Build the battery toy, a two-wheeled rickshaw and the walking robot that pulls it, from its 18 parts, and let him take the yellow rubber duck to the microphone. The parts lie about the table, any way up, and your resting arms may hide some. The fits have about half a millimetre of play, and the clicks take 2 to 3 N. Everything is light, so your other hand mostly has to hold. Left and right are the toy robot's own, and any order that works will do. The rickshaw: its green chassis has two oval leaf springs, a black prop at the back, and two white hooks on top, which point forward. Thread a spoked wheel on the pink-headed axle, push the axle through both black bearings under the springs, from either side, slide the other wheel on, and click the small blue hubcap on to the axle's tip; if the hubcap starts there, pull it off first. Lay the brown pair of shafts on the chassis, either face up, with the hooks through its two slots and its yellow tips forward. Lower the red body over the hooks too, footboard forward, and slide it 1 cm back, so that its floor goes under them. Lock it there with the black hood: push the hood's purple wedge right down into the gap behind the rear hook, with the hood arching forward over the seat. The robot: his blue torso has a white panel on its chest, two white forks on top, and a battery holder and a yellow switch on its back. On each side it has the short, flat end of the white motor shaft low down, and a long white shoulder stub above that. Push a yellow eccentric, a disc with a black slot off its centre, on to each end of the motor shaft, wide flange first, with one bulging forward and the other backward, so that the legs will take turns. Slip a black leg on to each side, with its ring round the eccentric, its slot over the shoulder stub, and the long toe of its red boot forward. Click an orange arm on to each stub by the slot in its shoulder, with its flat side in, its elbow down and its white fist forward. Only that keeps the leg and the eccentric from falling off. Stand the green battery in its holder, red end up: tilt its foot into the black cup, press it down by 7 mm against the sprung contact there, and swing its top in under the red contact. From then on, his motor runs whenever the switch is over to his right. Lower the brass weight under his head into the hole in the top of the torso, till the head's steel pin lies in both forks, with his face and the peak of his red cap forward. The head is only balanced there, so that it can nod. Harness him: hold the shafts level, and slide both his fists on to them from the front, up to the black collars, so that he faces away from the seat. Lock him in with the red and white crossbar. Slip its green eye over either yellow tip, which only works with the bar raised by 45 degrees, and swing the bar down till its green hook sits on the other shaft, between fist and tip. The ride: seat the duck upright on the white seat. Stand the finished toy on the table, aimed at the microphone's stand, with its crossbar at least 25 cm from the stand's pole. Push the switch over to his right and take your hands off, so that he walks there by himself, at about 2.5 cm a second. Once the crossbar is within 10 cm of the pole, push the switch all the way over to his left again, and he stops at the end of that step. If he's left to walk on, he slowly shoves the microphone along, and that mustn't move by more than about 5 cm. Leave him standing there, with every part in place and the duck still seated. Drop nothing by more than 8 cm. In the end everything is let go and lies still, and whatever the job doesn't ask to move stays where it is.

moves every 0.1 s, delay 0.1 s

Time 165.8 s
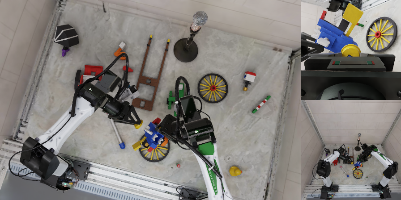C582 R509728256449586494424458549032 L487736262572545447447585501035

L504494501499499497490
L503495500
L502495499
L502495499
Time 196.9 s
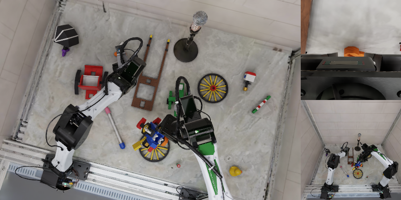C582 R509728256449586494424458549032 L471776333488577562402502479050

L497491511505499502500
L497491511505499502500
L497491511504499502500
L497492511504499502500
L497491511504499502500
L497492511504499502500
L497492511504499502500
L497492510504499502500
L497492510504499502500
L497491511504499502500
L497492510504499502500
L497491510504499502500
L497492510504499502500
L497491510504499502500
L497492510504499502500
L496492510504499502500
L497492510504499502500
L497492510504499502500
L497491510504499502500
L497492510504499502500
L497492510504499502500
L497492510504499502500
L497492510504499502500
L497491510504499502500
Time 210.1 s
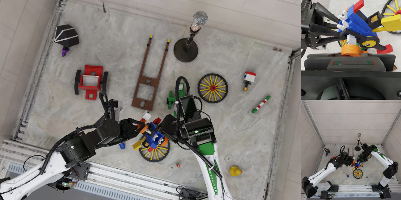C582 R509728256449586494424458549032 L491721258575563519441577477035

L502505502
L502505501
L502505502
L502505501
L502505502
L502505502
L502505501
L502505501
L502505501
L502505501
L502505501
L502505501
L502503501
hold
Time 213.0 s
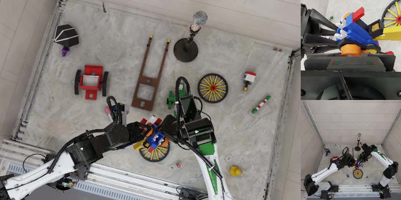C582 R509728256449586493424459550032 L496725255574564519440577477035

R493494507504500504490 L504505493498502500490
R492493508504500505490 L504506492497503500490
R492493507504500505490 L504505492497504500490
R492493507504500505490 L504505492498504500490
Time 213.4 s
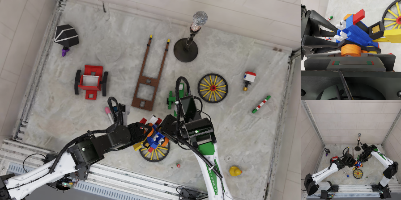C582 R509728256449586494424459549032 L497726255574564520440577476035

R492493507504500505490 L504505492498504500490
R492493507504500505490 L504505492498504500490
R493494506504500504490 L503504494498503500490
R494495505503500503490 L502503495498502500490
R496496504502500502490 L501502497
R497498503 L500501498499501500490
R498499502501500501490 L499501500
R500500501 L499500502500500499490
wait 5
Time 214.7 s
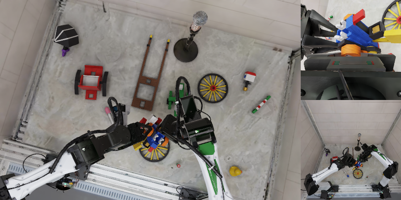C582 R509728256449586494424459550032 L497726255574564520440577476035

R499498500 L500498499
R499498500 L500498498
R499498500 L500498498
L499498498
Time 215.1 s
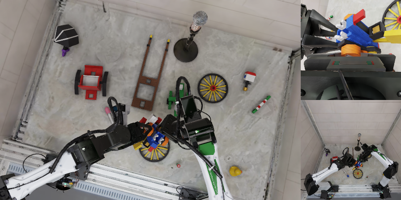C582 R509728257449586494424458549032 L497726255574564520441577476035

L499498498
L500498498
L499498498
L499499498
L499498498
L499499498
L499499498
L499499498
L499499498
L499499498
L499499498
L499499498
L500499498
L500499498
L500499498
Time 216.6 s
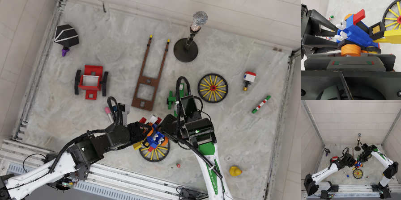C582 R509728257449586494424458549032 L497726255575563520441577476035

hold
L500500499500501500514
L499500501500500500506
L497499502500500500518
R504502498499500497490 L494498506501498501511
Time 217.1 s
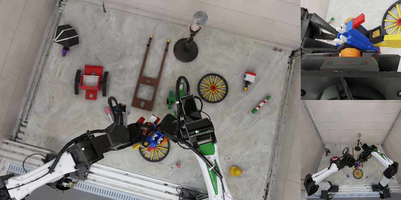C582 R508727257447584495425456549032 L497726254575563518441577476046

R504502498499500497490 L487494512502498501508
R504502498499500496490 L480490517502497501500
R517500492495509496490 L479492515505504504500
R531498487492518496490 L482496510508512507500
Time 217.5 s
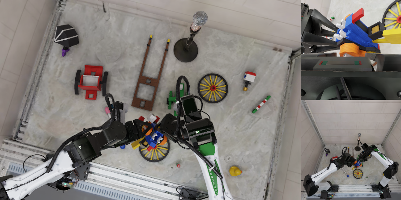C582 R508727257446584496425455549032 L495725256576563518442578476055

R545495480489528496490 L490498504508512507500
R554496477486534496490 L494498502506508505500
R555498475483536497490 L497500501503504504500
R554502475481537497490 L497500504502501503500
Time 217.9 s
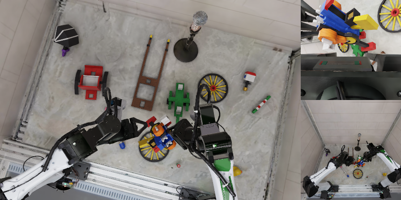C582 R520721253445583507442456568032 L491724258576564513437577487055

R553506476479537498490 L498499505502499503500
R552508475479537499490 L498499507502498503500
R552514478479537500490 L503506502506509506500
R551520480479537501490 L508513498511521509500
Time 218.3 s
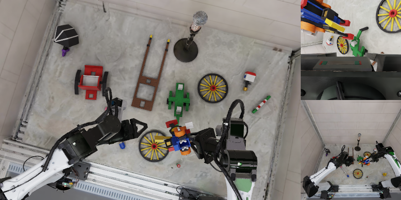C582 R538717248448583519474463589032 L491724257575565512436576489055

R549531486479536502490 L512520494515530511500
R548540491479536503490 L513523491517536511500
R547546496480536504490 L513523488518539509495
R548547500482536504490 L514521487518541506495
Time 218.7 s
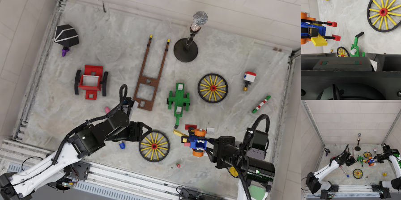C582 R553723244452584525511477597032 L495730255571570498431571516054

R548546502485536504490 L514521486518542504495
R548546503485535504490 L514522486517542502500
R543543502486532504490 L514522485516543500500
R539541501487529504490 L515523483515544498500
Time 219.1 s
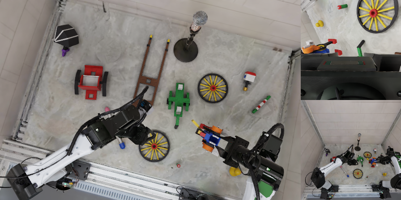C582 R567734245457584534547489588032 L500737251565574481443564552049

R531537500487523504490 L515523482514544495500
R525534497488518503490 L515523482514544493500
R517527496489512502490 L515523481513544491494
R510523493490507501490 L516523481512544489494
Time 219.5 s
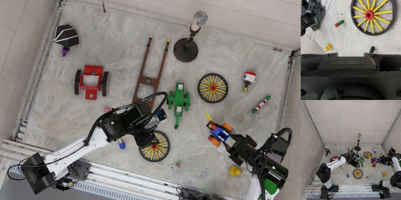C582 R575739246461583540565494576032 L505744247557574465474557578048

R506521491490504501490 L515524481510543486495
R505521490490503500490 L514525480509542484500
R504521489490502500490 L514525480507541482500
R504521489490502501490 L515524479507541480500
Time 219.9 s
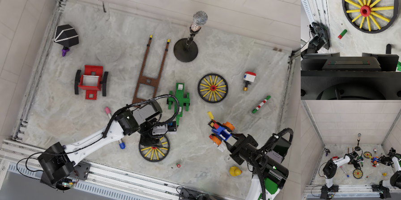C582 R576740247462583541567494574032 L511752243550571450516549586042

R504520489489502501490 L516524479505540477495
R504520489489502500490 L514524478504539476495
R503520489490502500490 L513525477503537474495
R503520489490502500490 L513525476502536472500
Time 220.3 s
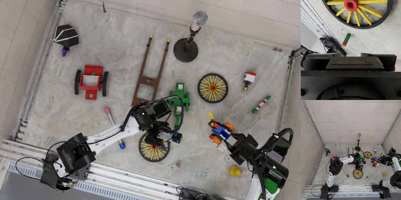C582 R577740247462583541568495573032 L517761238544564437557534574037

R503520489490502500490 L512524477500533471500
R503520489490501500490 L512522478499530471500
R503520488490501500490 L510520477498523476500
R503520488490501500490 L509518475497518481500
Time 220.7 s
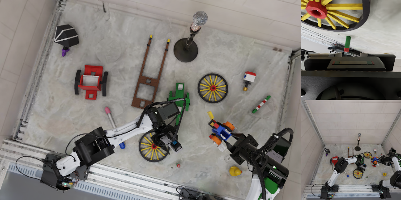C582 R577740247462583541568495573032 L523769233539554426585510552035

R503520489490501500490 L508514474497512488500
R503520488490501500490 L509512477497507493500
R503520488490501500490 L506509485497503498500
R503520488490501500490 L501508492497501501500
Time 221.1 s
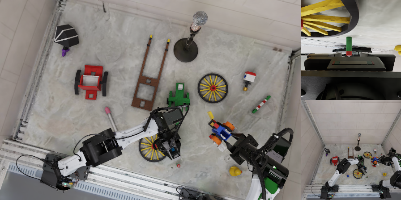C582 R577740247462583541568495573032 L526772226537549421591496541035

R503520489490501500490 L497509496496500504500
R503520489490501500490 L495510496496500506500
R503518490491501500490 L494510496496500506500
R502515490492501500490 L494510496496500507500
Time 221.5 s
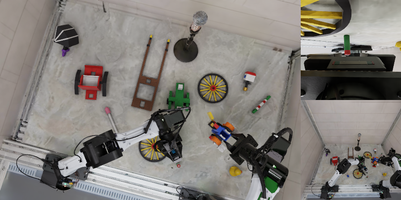C582 R577741247462584540568496573032 L528772225538548421592493539035

R502514490492501500490 L494510496496499507500
R502514491492501500490 L494510496496499507500
R502514491492501501490 L493510496496499507500
R502513491492501501490 L494509497496499507500
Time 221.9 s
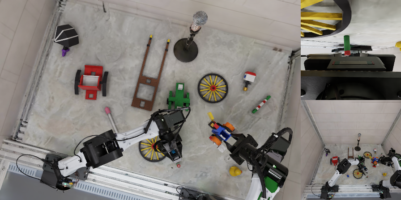C582 R577742246462584539568496573032 L528772225538548421592492539035

R501513491493501501490 L494508497496499507500
R501512491493501501490 L494508497496500507500
R501512491493501500490 L494508497496500507500
R501512491493501501490 L494508497496500507500
R501512491493501501490 L494508496496499507500
R501512491493501500490 L494508496495500507500
R501512491493501500490 L494507497496500507500
R501512491493501500490 L494507497496500507500
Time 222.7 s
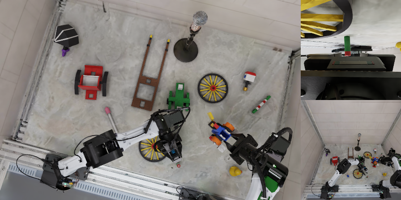C582 R577742246462584539568497573032 L527773225538548421592493539035

R501512491493501500490 L495506497497499506500
R501512491493501500490 L496505498497499505500
R501511492494501501490 L497505498497500505500
R501510493494501501490 L496505498497500505500
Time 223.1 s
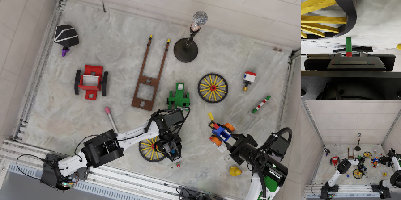C582 R577742246463585538568497573032 L527773225537548420592495540035

R501510493494501501490 L496505498497500505500
R501510493495501501490 L496505498497499505500
R501509494495501501490 L496505497497500505500
R501509494495500501490 L497505497497500505500
